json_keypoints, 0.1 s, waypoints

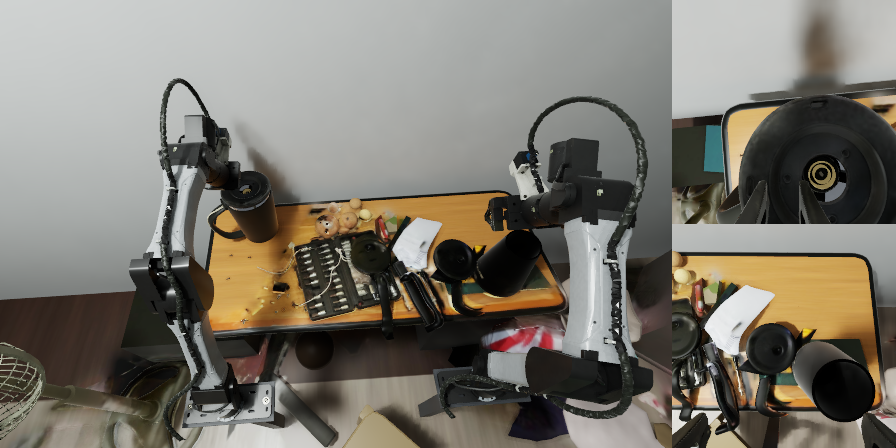R 280 -345 311, 48 1 -88, 1 -100 0, 93. L 494 284 231, 49 -5 -87, -10 -99 0, 21. Camera -103 29 923, 54 -1 -84, -7 -100 -3
{"right": {"points": [221.9, -346.0, 416.2, 279.0, -288.2, 311.3, 280.4, -401.3, 310.8]}, "left": {"points": [435.8, 289.6, 335.5, 492.0, 263.1, 230.7, 496.2, 304.3, 230.8]}}

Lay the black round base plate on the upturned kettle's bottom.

{"right": {"points": [221.9, -345.9, 416.3, 278.9, -288.0, 311.4, 280.4, -401.2, 310.8]}, "left": {"points": [426.7, 263.4, 343.7, 474.3, 249.6, 234.0, 476.2, 269.5, 234.1]}}
